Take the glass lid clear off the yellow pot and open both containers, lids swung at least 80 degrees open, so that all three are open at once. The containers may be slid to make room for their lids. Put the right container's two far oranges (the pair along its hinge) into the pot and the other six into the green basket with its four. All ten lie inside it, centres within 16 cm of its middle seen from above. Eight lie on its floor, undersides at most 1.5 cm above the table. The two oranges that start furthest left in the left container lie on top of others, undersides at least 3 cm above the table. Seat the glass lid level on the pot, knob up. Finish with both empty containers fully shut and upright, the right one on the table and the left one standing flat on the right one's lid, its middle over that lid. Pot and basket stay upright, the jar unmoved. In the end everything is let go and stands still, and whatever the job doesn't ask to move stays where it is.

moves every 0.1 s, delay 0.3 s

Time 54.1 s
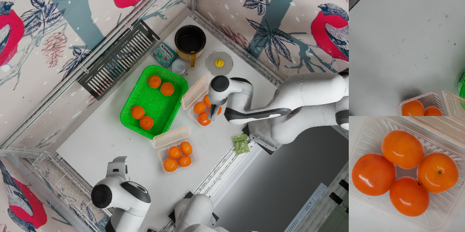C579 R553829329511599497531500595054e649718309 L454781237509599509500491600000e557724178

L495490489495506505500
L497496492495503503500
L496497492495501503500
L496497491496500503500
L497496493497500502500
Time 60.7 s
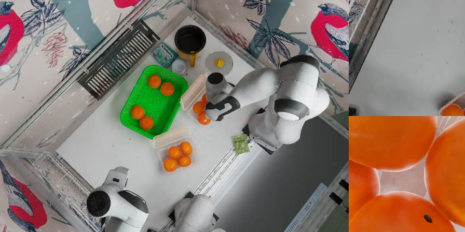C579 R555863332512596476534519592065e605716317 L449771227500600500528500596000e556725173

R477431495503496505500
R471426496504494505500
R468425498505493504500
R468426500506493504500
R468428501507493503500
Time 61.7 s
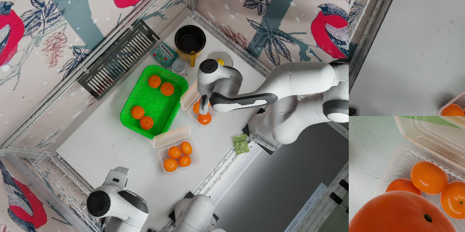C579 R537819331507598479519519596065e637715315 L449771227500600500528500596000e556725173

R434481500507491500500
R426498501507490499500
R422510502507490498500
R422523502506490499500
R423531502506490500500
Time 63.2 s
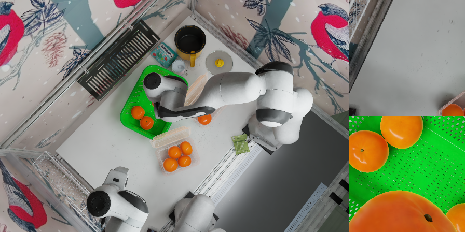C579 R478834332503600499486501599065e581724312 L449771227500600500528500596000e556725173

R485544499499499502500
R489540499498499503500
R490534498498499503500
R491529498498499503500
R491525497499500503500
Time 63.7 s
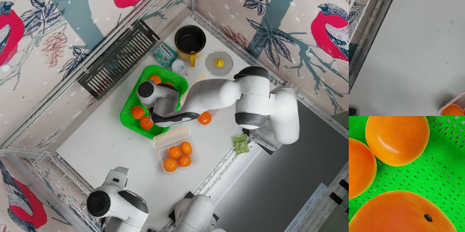C579 R473853332503600501482499598065e567734312 L449771227500600500528500596000e556725173

R491522497499500503500
R491521496499500503500
R491521496498500503500
R492522497498500503500
R492523497498500503500
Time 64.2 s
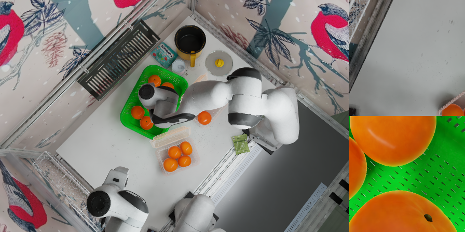C579 R473862332502600501482499598065e563738313 L449771227500600500528500596000e556725173

R492518498
R492512497
R491506497
R491503497499499503500
R492502497499499503500
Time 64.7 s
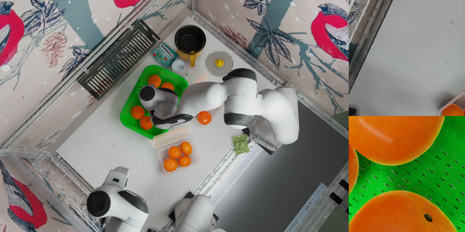C579 R473868332502600501482499598065e560741313 L449771227500600500528500596000e556725173

R493502496
R494503497
R496503498
R498503500
hold
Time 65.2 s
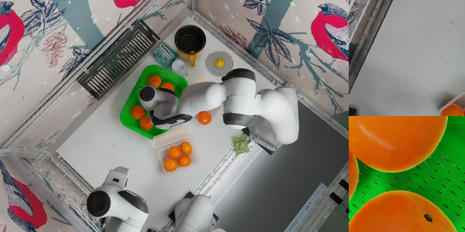C579 R471869332501600501481500598065e559742313 L449771227500600500528500596000e556725173

hold
hold
hold
hold
hold
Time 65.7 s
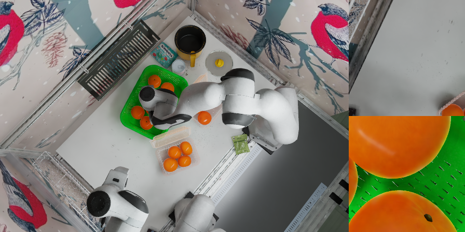C579 R470870331500600500481500598065e558743314 L449771227500600500528500596000e556725173

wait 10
R501499499500501500514
R501499499500501500514
R501499499500500500509
hold
hold
hold
hold
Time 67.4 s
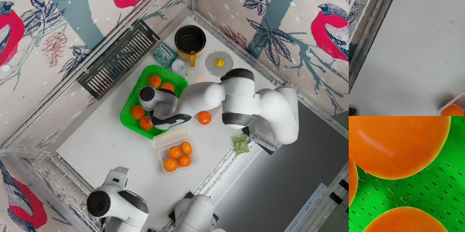C579 R470870331500600500481500598078e558743314 L449771227500600500528500596000e556725173

hold
R501485500
R501471500
R502458500
R504450500
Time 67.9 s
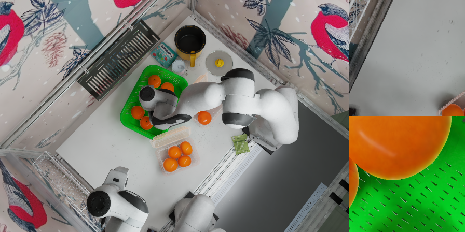C579 R470869331499600500481500598078e559741314 L449771227500600500528500596000e556725173

R514447500500503498500
R523446501501506497500
R538446501502511496500
R548445501502514495500
R556444500503516495500
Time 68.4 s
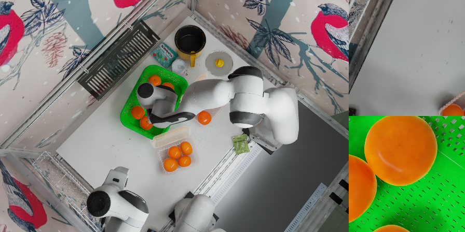C579 R469854330498600498482501598078e566735313 L449771227500600500528500596000e556725173

R560442499503517495500
R561441499503518496500
R561441499503518496500
R561443499503518496500
R560445500503518496500
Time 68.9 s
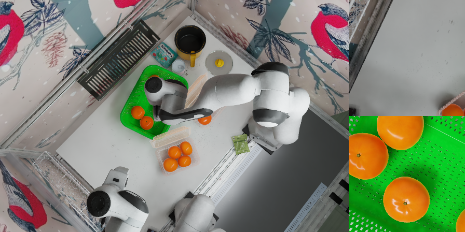C579 R483834330502600497499503600078e584723313 L449771227500600500528500596000e556725173

R564456500503518496500
R567465500504518497500
R573482500504518497500
R577495501504519497500
R577512501504519497500
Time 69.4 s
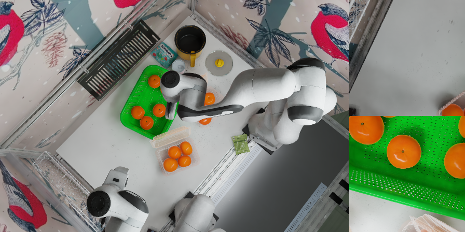C579 R505812327506600496522502597078e611714313 L449771227500600500528500596000e556725173

R575523501504519497500
R570535500504518497500
R565542500504518497500
R561547501505518498500
R560549501505518498500
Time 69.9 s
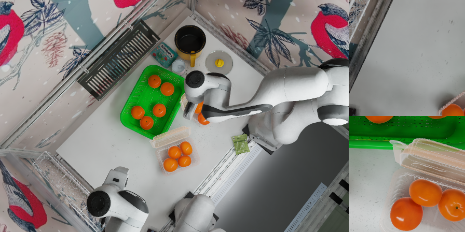C579 R528814326510599494542501591078e632714312 L449771227500600500528500596000e556725173

R542533502505513500500
R525517503505508501500
R509503505505504502500
R501496506505502502500
R499496506505502501500
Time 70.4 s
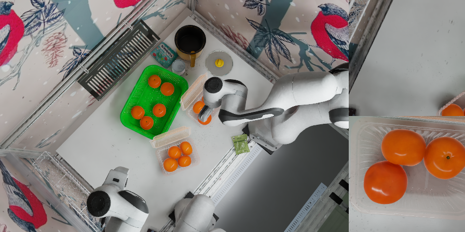C579 R549831325513599492558499581078e642716310 L449771227500600500528500596000e556725173

R499497506505502501500
R500498505504501500500
R500499503
hold
hold
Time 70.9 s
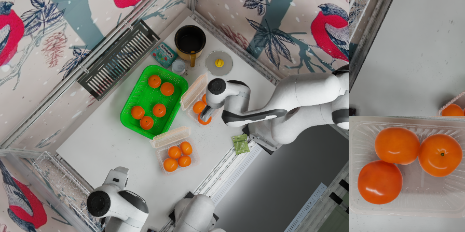C579 R550831326512599495560497580078e644717309 L449771227500600500528500596000e556725173

hold
R493508501504495503500
R485516502509490506500
R480524502513486507500
R478530501514485507500
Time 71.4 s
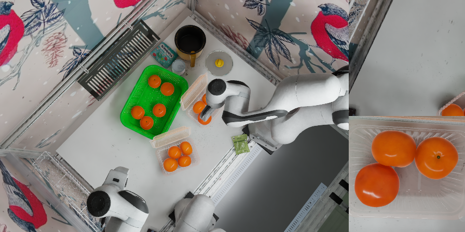C579 R550831326511599498560495580078e644717309 L449771227500600500528500596000e556725173

R477535501514484506500
R476537502514484505500
R479537504511486503500
R481537504508489502500
R485537505503494500500
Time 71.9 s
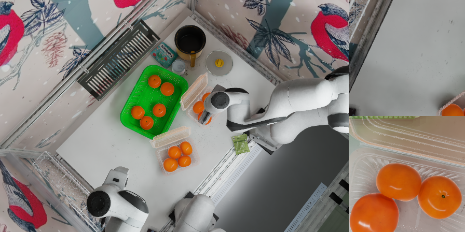C579 R542837327495598519544485589078e636715307 L449771227500600500528500596000e556725173

R486536505500497499500
R486534506498499498500
R486533506498500497500
R486532506497501497500
R487531506497501497500
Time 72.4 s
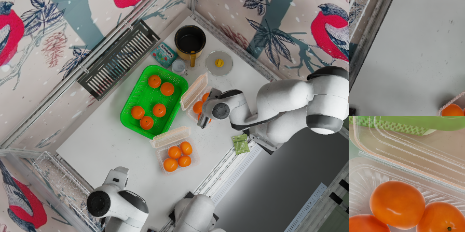C579 R540847329488596527536478591078e621713306 L449771227500600500528500596000e556725173

R487530505497501498500
R488529505497501498500
R488528505497501498500
R489527505497501498500
R489527506497501498500
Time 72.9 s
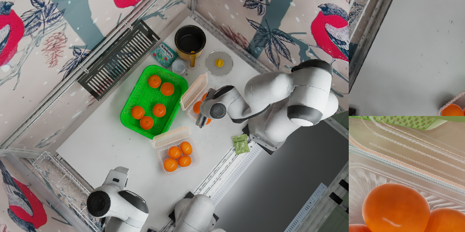C579 R538854331489595528535478591078e608714312 L449771227500600500528500596000e556725173

R490527507497501498500
R490528508497501498500
R491529509497501498500
R491530509497501498500
R491530509497501498500
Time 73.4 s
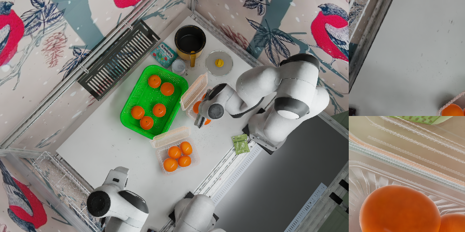C579 R537860332489596527535478591078e599717318 L449771227500600500528500596000e556725173

R492525508498501498500
R492520507
R493515506
R494512505
R495511505
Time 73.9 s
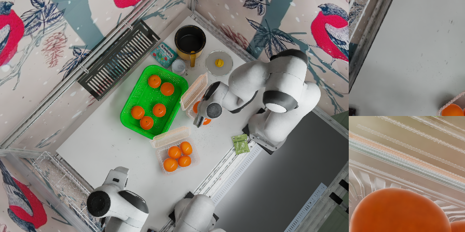C579 R536867333490596526535479591078e592720323 L449771227500600500528500596000e556725173

R495511505
R496510504
R496509502
R497506500
R498502498
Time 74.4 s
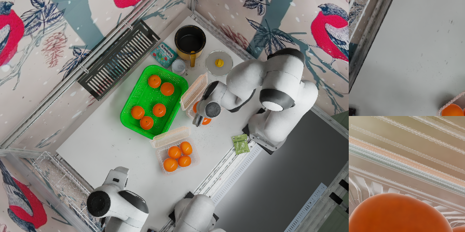C579 R536868334490596526536479591078e590721325 L449771227500600500528500596000e556725173

R499499498
R500496499
R501496500
R501496501
R501496501
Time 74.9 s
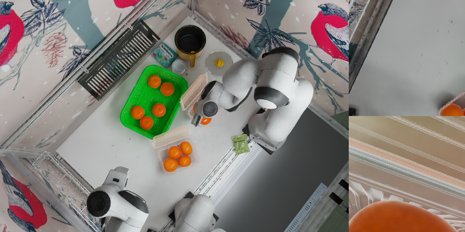C579 R535871334492597525535480591078e586723327 L449771227500600500528500596000e556725173

R501496501
R501496501
R501496501
R502496500
R502497500
R503498499
R504499499
R503500499
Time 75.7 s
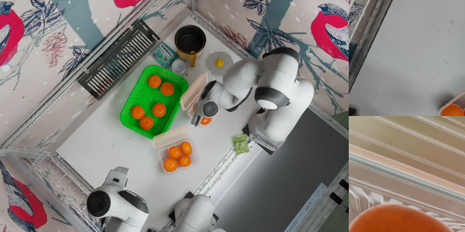C579 R534870334491596525536479591078e587723326 L449771227500600500528500596000e556725173

R502500499
hold
hold
hold
R500501500500500500495
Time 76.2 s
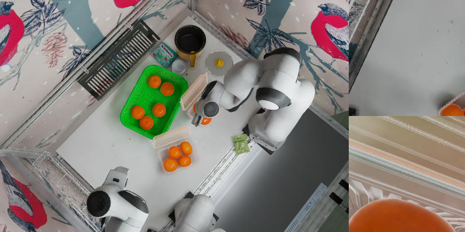C579 R535870334491596525536479591078e588722326 L449771227500600500528500596000e556725173

R500501500500500500495
R499501500500500500495
R500501501500500500495
R500501501500500500495
R500501501500500500495
R500501501500500500495
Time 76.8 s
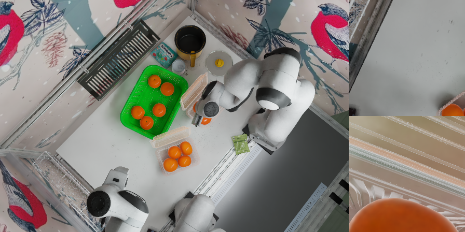C579 R535870334491596525536479591066e588722326 L449771227500600500528500596000e556725173

R500501501500500500495
R500501501500500500495
R499501501500500500495
R499501501500500500495
R499501501500501500507
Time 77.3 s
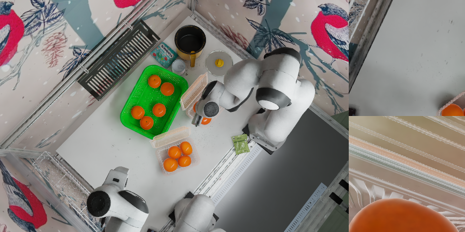C579 R535870334491596525535479591063e588722326 L449771227500600500528500596000e556725173

R499501501
R499501501
R499501500
R500491499
R500481498
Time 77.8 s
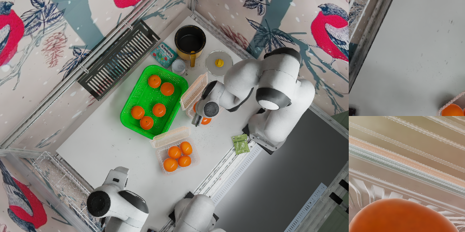C579 R535870334491596525536479591063e588722326 L449771227500600500528500596000e556725173

R500473498
R502466496
R504463495
R507463494
R509463495501497500500
R510464496501497500500
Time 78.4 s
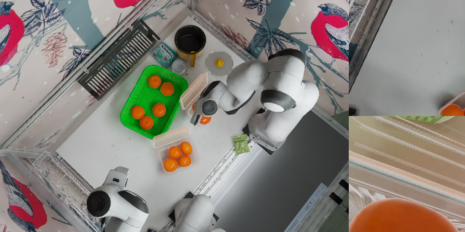C579 R533864334492597525538480591063e594719322 L449771227500600500528500596000e556725173

R510460497501496500500
R509456497500495499500
R509445495500493499500
R509435495500492499500
R509426494499491500500
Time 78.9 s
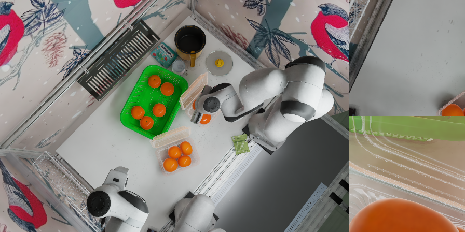C579 R533853334490597523537482591063e607715314 L449771227500600500528500596000e556725173

R510420493498491501500
R510421495496490501500
R509424498495490501500
R505435507494490500500
R502446515494490500500
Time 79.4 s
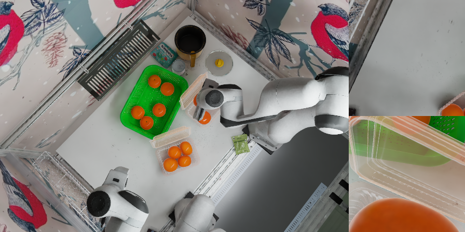C579 R533827335490597523529481594063e634715305 L449771227500600500529500596000e556725173

R498462528493490499500
R494475538493489498500
R491487550493489498500
R489496560493490497500
R486502567493490497500
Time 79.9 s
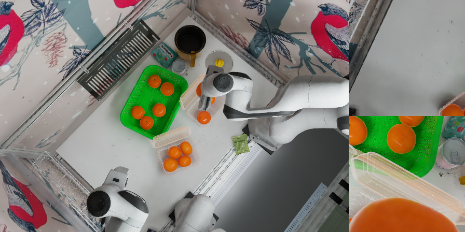C579 R534807343486597520521484596063e650719305 L449771227500600500529500596000e556725173

R482506571494490497500
R479510572494490497500
R477514571495490498500
R477520569495490498500
R476525567495490499500
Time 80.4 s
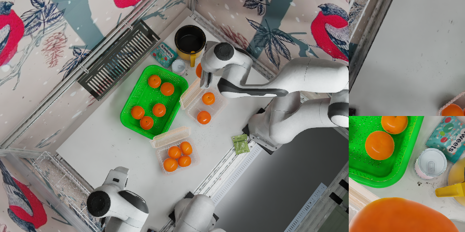C579 R533804369485598512510490599063e641716312 L449771227500600500529500596000e556725173

R476532565495490499500
R475537564496489499500
R475542563497489499500
R475545563497489499500
R475546564498490498500
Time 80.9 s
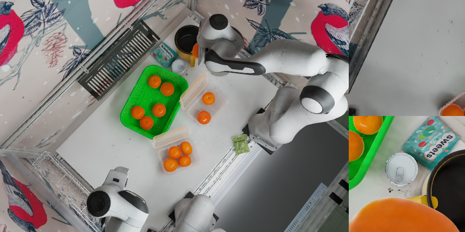C579 R529810392485599505502495600063e622714320 L449771227500600500529500596000e556725173

R476547566498490498500
R478547559498491499500
R480547550497491499500
R480547531496493500500
R480545516496494501500
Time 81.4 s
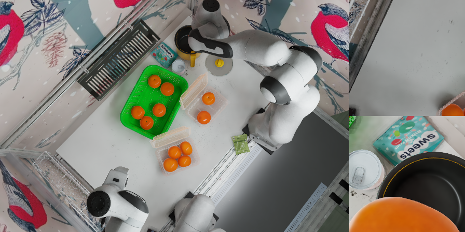C579 R525825415486599501492497600063e595720329 L449771227500600500529500596000e556725173

R481543504497496502500
R482541499498496503500
R484535498499497503500
R486530499499497503500
R487525500499498503500
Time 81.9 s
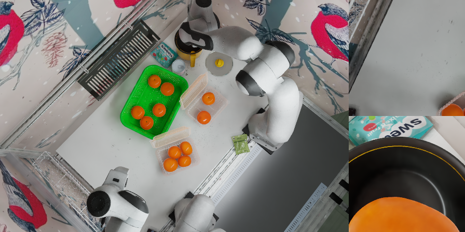C579 R521843426489599499487500599063e579731338 L449771227500600500528500596000e556725173

R487522501499498504500
R486521501499498504500
R486522500499497504500
R487523500500497503500
R487524500500497503500
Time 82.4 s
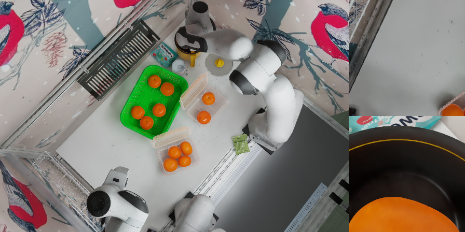C579 R520851425489599498487500599063e574735340 L449771227500600500528500596000e556725173

R488518500500498503500
R489513500499498503500
R490507501499498504500
R490504500499498504500
R491503500499498504500
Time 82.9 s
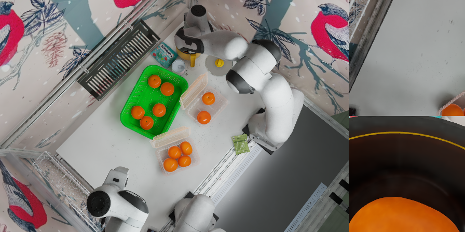C579 R519858425489599498487500599063e572739342 L449771227500600500528500596000e556725173

R491504499499498504500
R492504499499498503500
R495504500
R498503501
hold
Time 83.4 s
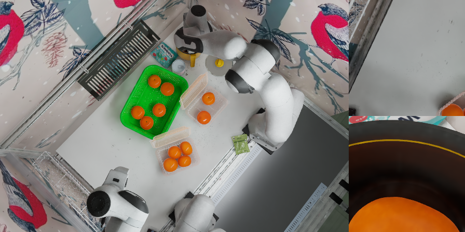C579 R517858425487599498486501599063e571739343 L449771227500600500528500596000e556725173

hold
hold
hold
hold
hold
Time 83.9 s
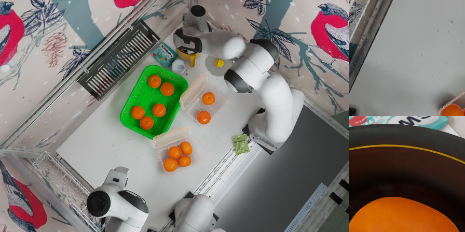C579 R516859425486599497485501599063e571740344 L449771227500600500528500596000e556725173

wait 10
R500499499500500500514
R500499499500500500513
R500499499500500500509
hold
hold
hold
hold
hold
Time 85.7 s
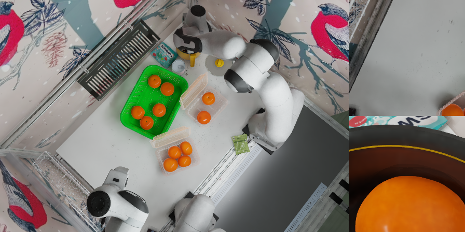C579 R516859425486599497485501599075e571740343 L449771227500600500528500596000e556725173

R501485499
R502470499
R504457499
R507449498
R511447493499501497500
R513448488499502497500
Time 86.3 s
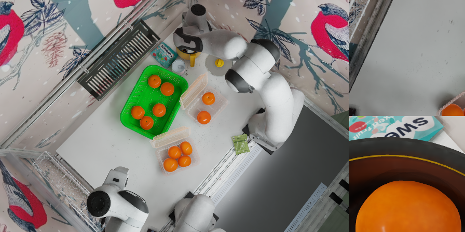C579 R515856426484599498484500599075e572739343 L449771227500600500528500596000e556725173

R517453470498507495500
R521457454498512494500
R524460439498516492500
R527461430498517493500
R529460426498518493500
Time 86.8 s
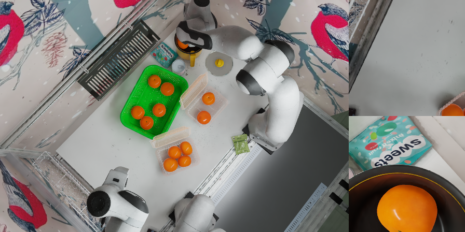C579 R517835423485599499488499599075e583728336 L449771227500600500528500596000e556725173

R531459426497518494500
R532459428497518495500
R532460430498518495500
R532466430499519495500
R531471429499519494500
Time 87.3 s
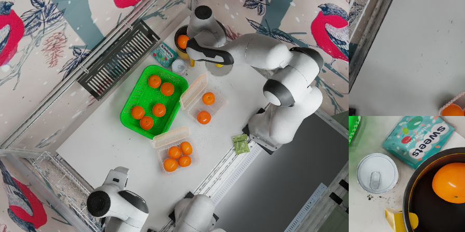C579 R523822402493600500508500600075e601718325 L449771227500600500528500596000e556725173

R531481427500519494500
R532489427500518494500
R533500430501519493500
R534508433502519493500
R533519437502519493500
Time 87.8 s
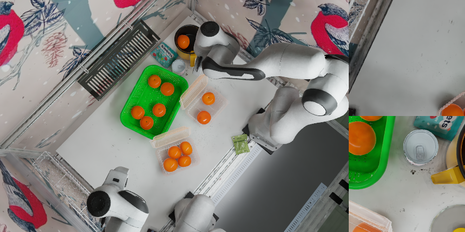C579 R532811375498600498530503595075e626714317 L449771227500600500528500596000e556725173

R532527440502519493500
R530535442502519493500
R528539443502519494500
R524542442501520495500
R522543441501520495500
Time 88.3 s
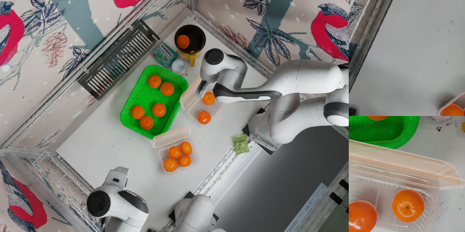C579 R541817349505600497549500587075e640716311 L449771227500600500528500596000e556725173

R515529458501515497500
R509515476501509499500
R503503491501505500500
R499498498500504501500
R498496499500504501500
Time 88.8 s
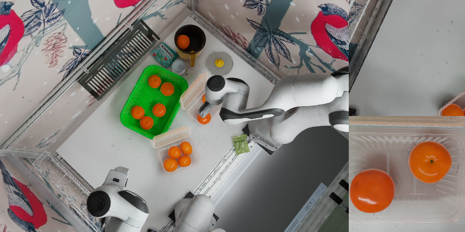C579 R550832328512599496566495575075e642716308 L449771227500600500528500596000e556725173

R499497499500503501500
R499497499
R500498499
hold
hold
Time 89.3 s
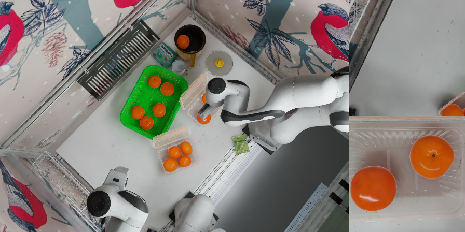C579 R550832328511599496568495573075e643716307 L449771227500600500528500596000e556725173

hold
hold
R494513508506501496500
R488525518513502492500
R481537527519502489500
R474546533521502486500
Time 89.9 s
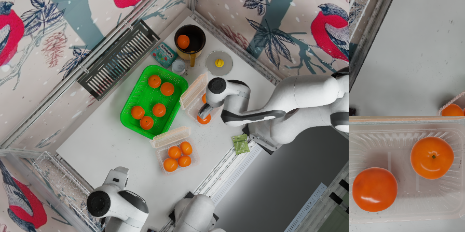C579 R550831328511599496569495573075e642716307 L449771227500600500528500596000e556725173

R472550533520502485500
R472552532518501485500
R478550526512500489500
R484548521506499493500
R492544518502499496500
